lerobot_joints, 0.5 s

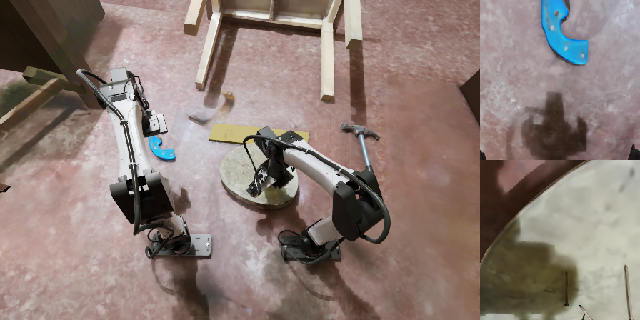R joints 33 85 60 -67 1 -97, 200 -90 95, -1 -1 -100, 75 66 -1, 22. L joints 20 89 97 -85 0 0, 287 325 243, 21 9 -97, 34 -94 -1, 90. Camera -162 40 915, 48 -1 -88, 2 -100 2
{"right_j1.pos": 33.4, "right_j2.pos": 84.8, "right_j3.pos": 60.1, "right_j4.pos": -66.6, "right_j5.pos": 0.5, "right_j6.pos": -97.3, "right_grip.pos": 24, "left_j1.pos": 19.7, "left_j2.pos": 89.2, "left_j3.pos": 97.1, "left_j4.pos": -85.0, "left_j5.pos": 0.1, "left_j6.pos": 0.1, "left_grip.pos": 98}

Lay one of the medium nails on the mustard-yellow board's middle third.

{"right_j1.pos": 34.2, "right_j2.pos": 86.6, "right_j3.pos": 57.0, "right_j4.pos": -61.8, "right_j5.pos": 0.7, "right_j6.pos": -98.1, "right_grip.pos": 23, "left_j1.pos": 19.7, "left_j2.pos": 89.2, "left_j3.pos": 97.1, "left_j4.pos": -85.0, "left_j5.pos": 0.1, "left_j6.pos": 0.1, "left_grip.pos": 100}
